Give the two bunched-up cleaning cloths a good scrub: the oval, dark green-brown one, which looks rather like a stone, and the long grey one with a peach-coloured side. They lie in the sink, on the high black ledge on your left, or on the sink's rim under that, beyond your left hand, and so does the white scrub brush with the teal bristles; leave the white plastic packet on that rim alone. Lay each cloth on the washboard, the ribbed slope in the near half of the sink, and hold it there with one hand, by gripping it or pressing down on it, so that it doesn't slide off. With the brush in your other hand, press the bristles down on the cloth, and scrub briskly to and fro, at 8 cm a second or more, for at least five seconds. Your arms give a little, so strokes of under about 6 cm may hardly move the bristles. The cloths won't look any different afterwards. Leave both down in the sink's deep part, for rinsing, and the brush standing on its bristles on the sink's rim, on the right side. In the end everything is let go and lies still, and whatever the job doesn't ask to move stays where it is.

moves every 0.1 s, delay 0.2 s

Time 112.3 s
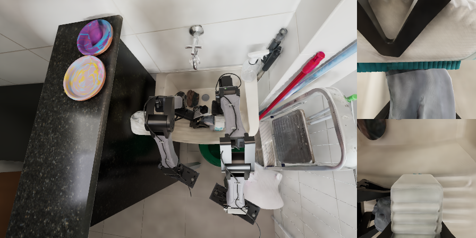C571 R500712306482598496598518490038 L486724301582551473488469406052

R493503489496499502490
R495513527495499502490
R496519548495500502490
R497523549496500502490
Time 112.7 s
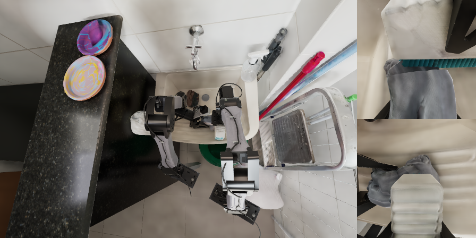C571 R499709300482598496598518491038 L486724301582551473488469406052

R498520535494500502490
R499518531493500502490
R497509493494500502490
R495500452493499502490
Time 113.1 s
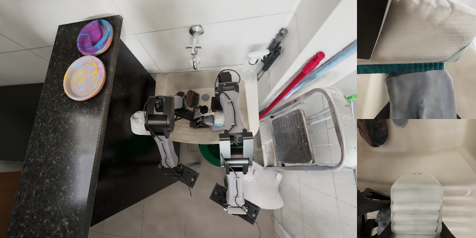C571 R499714318482598498598518491038 L486724301582551473488469406052

R494494431493499502490
R492490431491499502490
R491493447495499502490
R491494454497499502490
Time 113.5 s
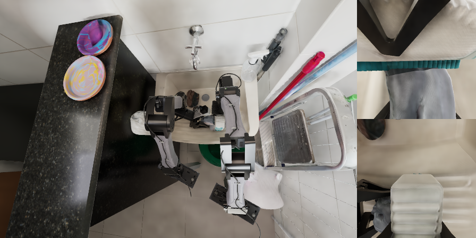C571 R500712306482598496598518490038 L486724301582551473488469406052

R493503490496499502490
R495513527495499502490
R495515534495500502490
R496515521496500502490
